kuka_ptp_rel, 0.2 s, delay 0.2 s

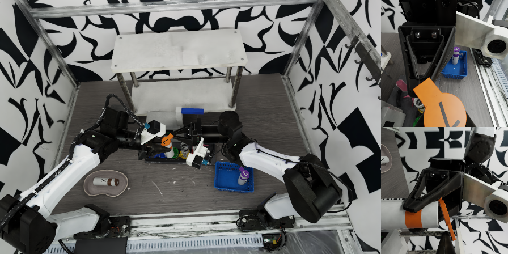R joints 34 80 40 41 -54 -88, 230 17 285, 3 100 1, 2 -1 100, 0. L joints -29 70 55 -30 53 39, 209 43 253, 1 -91 -42, -100 -1 -1, 30. Camera -144 -34 933, 53 -1 -85, -5 -100 -2

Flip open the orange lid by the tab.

R: PTP_REL {A1 2.19, A2 -0.94, A3 0.32, A4 -2.40, A5 1.05, A6 -0.13}
L: PTP_REL {A1 -0.13, A2 0.08, A3 0.03, A4 0.15, A5 -0.08, A6 -0.13}
L: GRIP(18.4)
